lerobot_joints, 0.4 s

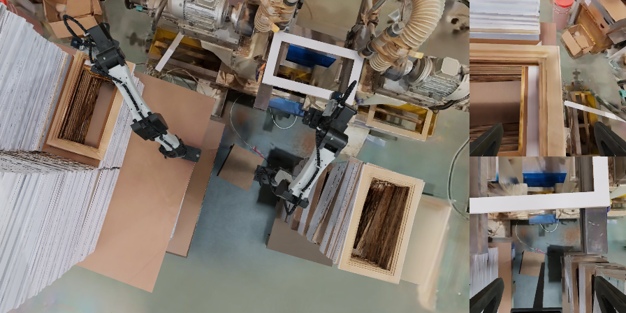R joints -12 78 99 -83 -5 -11, 282 -293 325, 47 -1 -88, -1 -100 1, 94. L joints 44 103 112 -66 -24 -39, 266 596 300, 8 65 -76, 100 -2 9, 94. Camera 5 10 1349, 3 -2 -100, 28 -96 3
{"right_j1.pos": -12.3, "right_j2.pos": 77.9, "right_j3.pos": 98.6, "right_j4.pos": -82.8, "right_j5.pos": -5.0, "right_j6.pos": -11.0, "right_grip.pos": 100, "left_j1.pos": 43.5, "left_j2.pos": 102.5, "left_j3.pos": 112.4, "left_j4.pos": -66.1, "left_j5.pos": -24.5, "left_j6.pos": -39.4, "left_grip.pos": 100}

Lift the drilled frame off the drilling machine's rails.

{"right_j1.pos": -12.3, "right_j2.pos": 77.9, "right_j3.pos": 98.6, "right_j4.pos": -82.8, "right_j5.pos": -5.0, "right_j6.pos": -11.0, "right_grip.pos": 100, "left_j1.pos": 44.0, "left_j2.pos": 107.7, "left_j3.pos": 116.5, "left_j4.pos": -70.0, "left_j5.pos": -24.3, "left_j6.pos": -39.0, "left_grip.pos": 70}
